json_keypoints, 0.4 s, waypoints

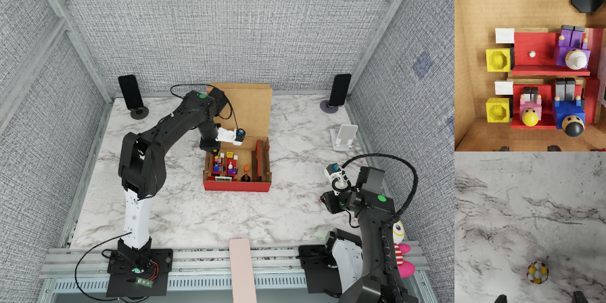R 178 -323 70, 49 12 -86, 25 -97 0, 41. L 353 62 113, -1 -17 -98, -100 8 0, 25. Camera -144 30 856, 55 -1 -84, -2 -100 0
{"right": {"points": [119.7, -338.2, 173.7, 170.4, -294.1, 69.7, 185.8, -352.7, 70.0]}, "left": {"points": [354.0, 82.4, 231.6, 330.3, 63.5, 113.3, 374.9, 59.7, 113.4]}}

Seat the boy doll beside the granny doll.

{"right": {"points": [119.7, -338.3, 173.7, 170.3, -293.9, 69.7, 185.9, -352.9, 70.0]}, "left": {"points": [321.2, 117.1, 246.9, 309.4, 102.1, 124.3, 368.0, 123.9, 132.2]}}
